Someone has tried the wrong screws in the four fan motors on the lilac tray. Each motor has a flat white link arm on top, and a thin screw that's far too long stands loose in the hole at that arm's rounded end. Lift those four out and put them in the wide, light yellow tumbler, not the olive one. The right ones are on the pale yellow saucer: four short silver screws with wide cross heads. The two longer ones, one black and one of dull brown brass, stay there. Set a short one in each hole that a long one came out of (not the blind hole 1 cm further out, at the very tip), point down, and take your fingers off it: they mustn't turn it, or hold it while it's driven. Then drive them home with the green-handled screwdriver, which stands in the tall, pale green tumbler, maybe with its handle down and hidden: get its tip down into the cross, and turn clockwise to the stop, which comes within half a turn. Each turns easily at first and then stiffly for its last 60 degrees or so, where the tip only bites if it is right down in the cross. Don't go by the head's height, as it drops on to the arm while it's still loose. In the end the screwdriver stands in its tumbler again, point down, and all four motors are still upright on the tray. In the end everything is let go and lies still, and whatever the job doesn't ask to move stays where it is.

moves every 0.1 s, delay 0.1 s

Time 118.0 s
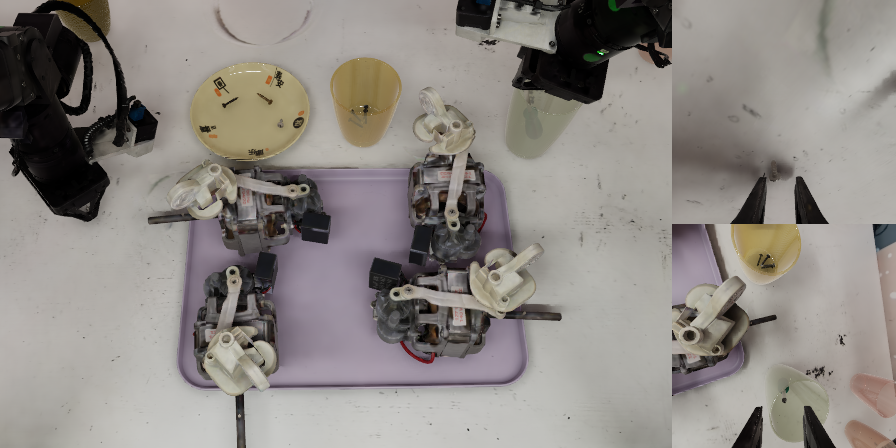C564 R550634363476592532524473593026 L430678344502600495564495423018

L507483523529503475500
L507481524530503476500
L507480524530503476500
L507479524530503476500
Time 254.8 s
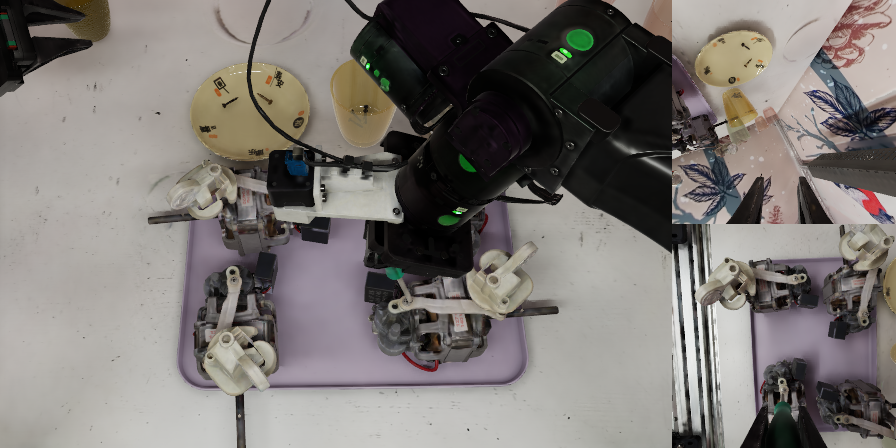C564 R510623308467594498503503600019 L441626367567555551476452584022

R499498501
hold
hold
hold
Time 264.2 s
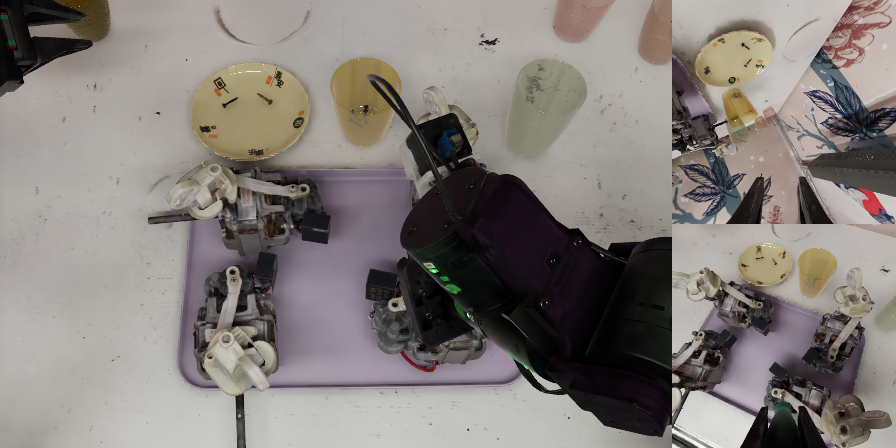C564 R522622309471577557591504541019 L441626367567555551476452584022

R500502497
R501502498
R503508495498503496490
R504513491497507494490
R507518489495512493490
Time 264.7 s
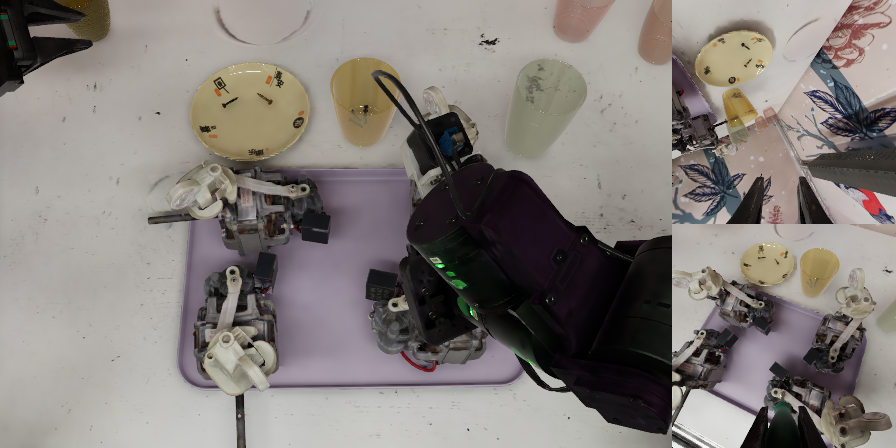C564 R522622309471577557591503541019 L441626367567555551476452584022

R511523488492515492490
R512522490492513493490
R513521491492515495490
R500500500500500500490
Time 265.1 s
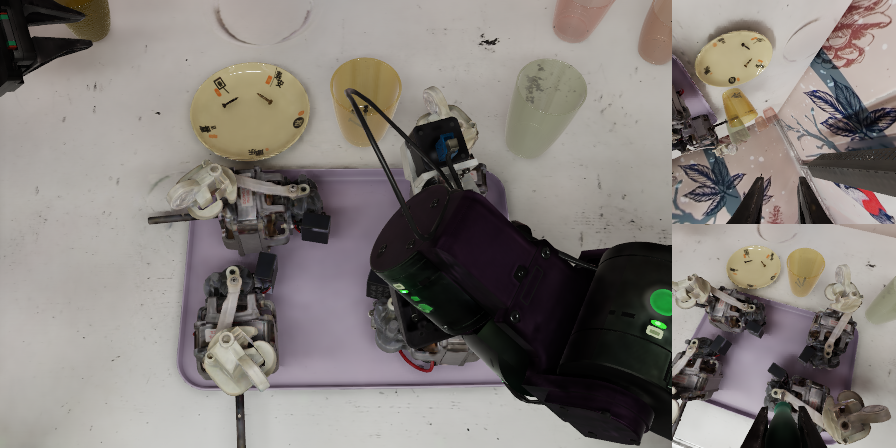C564 R521622308479576561595502530019 L441626367567555551476452584022

R500500500500500500490
hold
R500502497
R500502497
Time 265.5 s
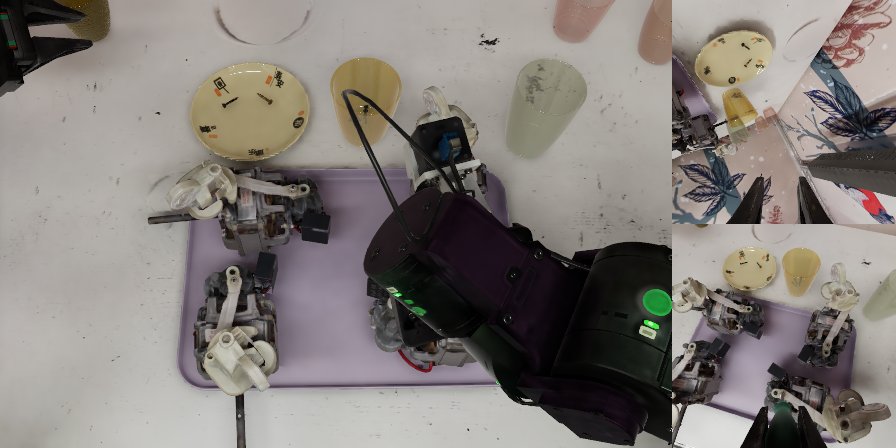C564 R521622308480576562596502528019 L441626367567555551476452584022

R500502497499494499490
R500502498499490499490
R498501497500485499490
R495500497500482500490
R494499497501482499490
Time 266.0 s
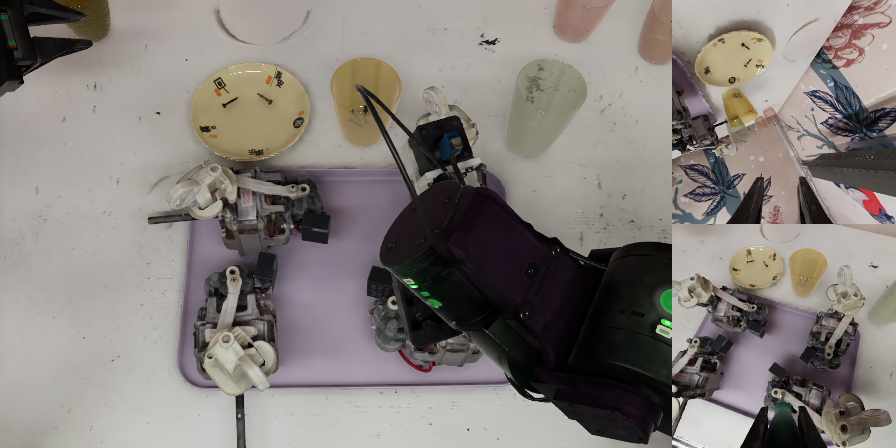C564 R521622308475576560594503535019 L441626367567555551476452584022

R493498497501482500490
R495497498501486500490
R497495499501490501490
R498494499501496501490
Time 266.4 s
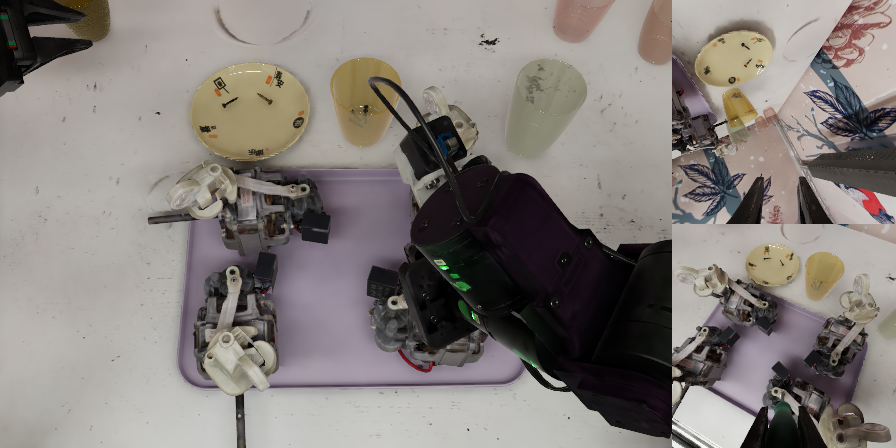C564 R521622309469576556588502547019 L441626367567555551476452584022

R500492498501500501490
R500489498500500501490
R501485498500500500490
R500480497500498499490
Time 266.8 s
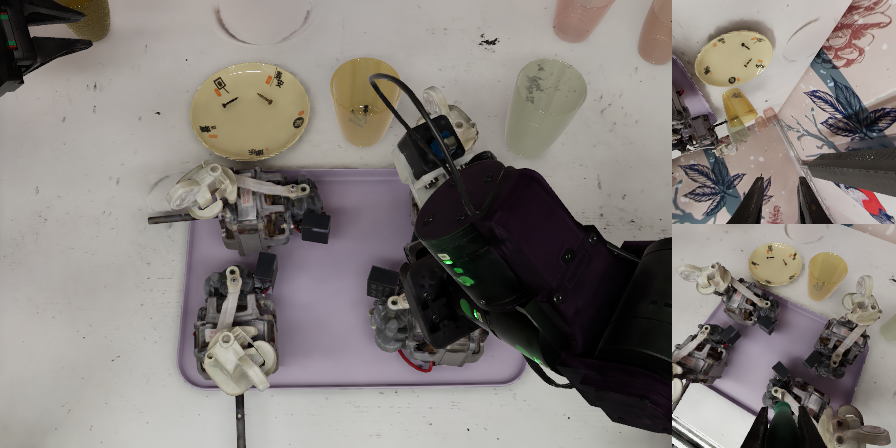C564 R521622309468577556587502548019 L441626367567555551476452584022

R499477496500497499490
R481477501502489500490
R466478505503481500490
R456482507504475499490
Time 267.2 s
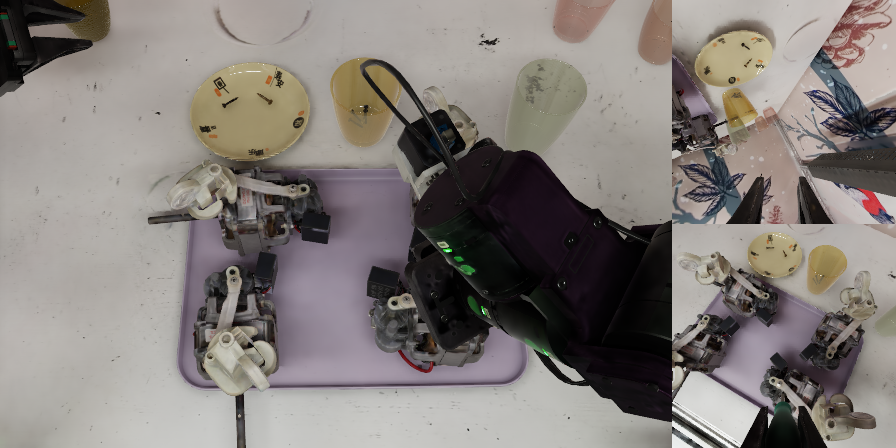C564 R521620307470581551585499552019 L441626367567555551476452584022

R454483506504472499490
R454482506505471500490
R454480506506471501490
R455480505507471502490
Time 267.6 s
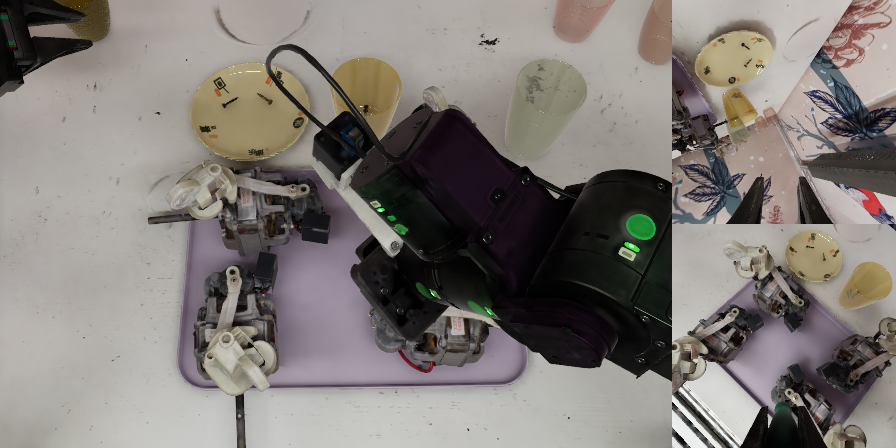C564 R510621308465584540569495572019 L441626367567555551476452584022

R456480504507471503490
R457480504507471504490
R457480504507471505490
R459481503508471505490
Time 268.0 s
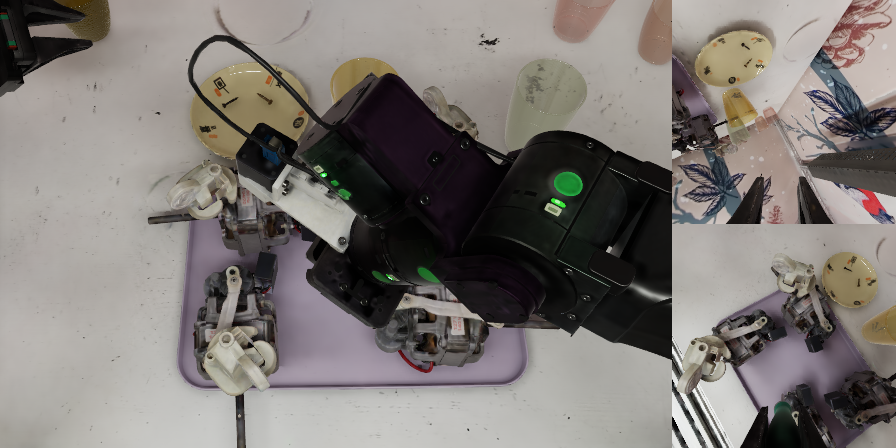C564 R499621308458586530548492588019 L441626367567555551476452584022

R460481503508471505490
R462481502509471506490
R462481502509471507490
R465482501508471508490
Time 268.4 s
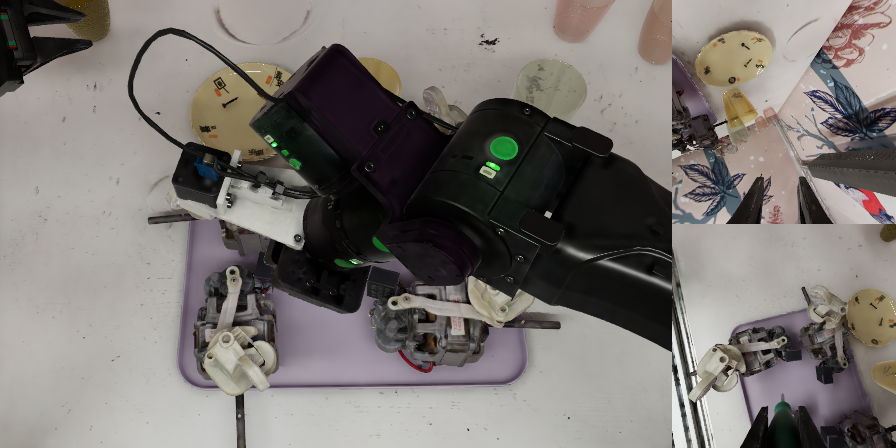C564 R490621308453586520523489597019 L441626367567555551476452584022

R465482502509471509490
R467482502509472509490
R470482502509475510490
R475482502507480509490
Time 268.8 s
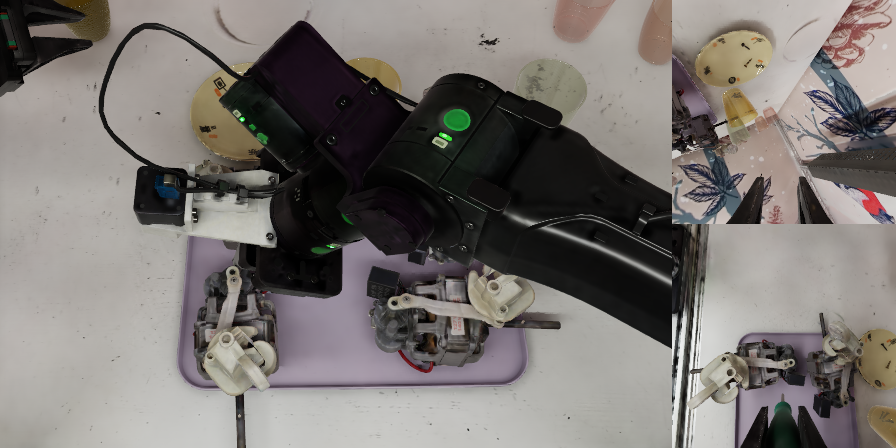C564 R482621307447584510498486599019 L441626367567555551476452584022

R478484503507485509490
R479485504506488509490
R481486504506490509490
R483487504505493509490
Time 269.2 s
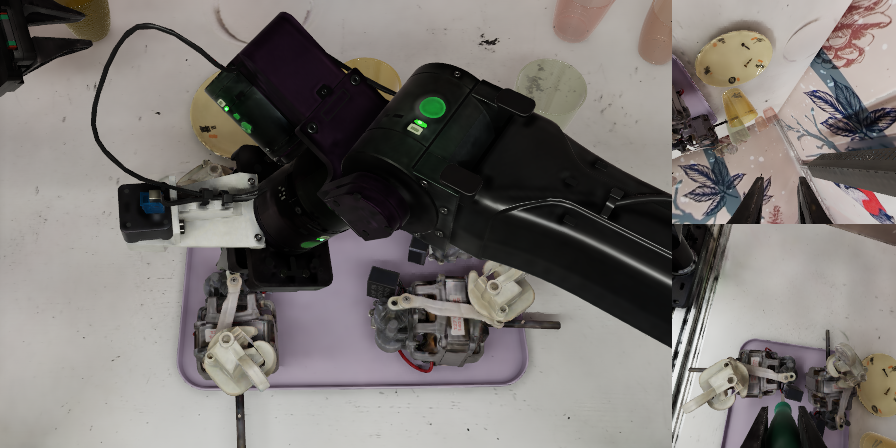C564 R479622307445583505484484598019 L441626367567555551476452584022

R485487504505495509490
R487489503504497508490
R488492503503498507490
R489492503503498507490
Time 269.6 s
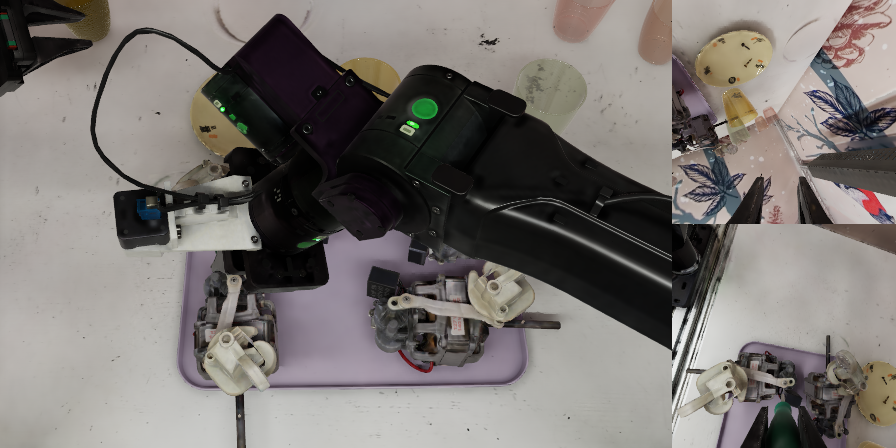C564 R478622307444583504482483597019 L441626367567555551476452584022

R489489503503498507490
R489487503503498507490
R489486503503498507490
R489487504503498507490
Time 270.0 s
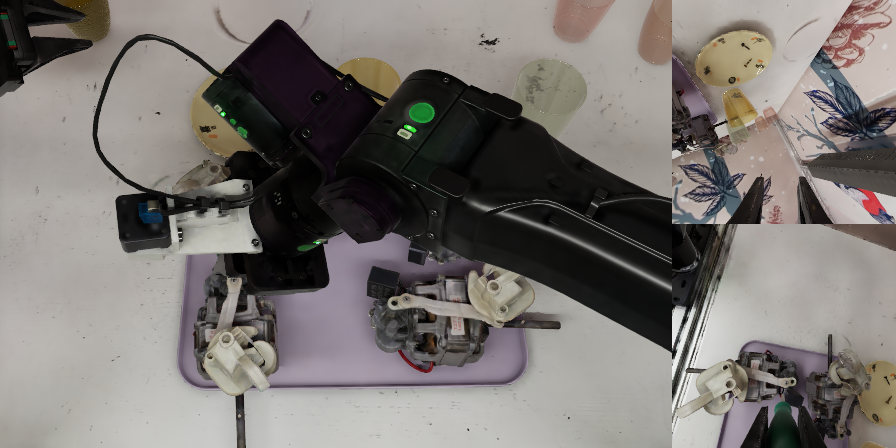C564 R478623307444583504481483597019 L441626367567555551476452584022

R489487504503498507490
R490487503503499507490
R492489503503499505490
R495492502502499504490
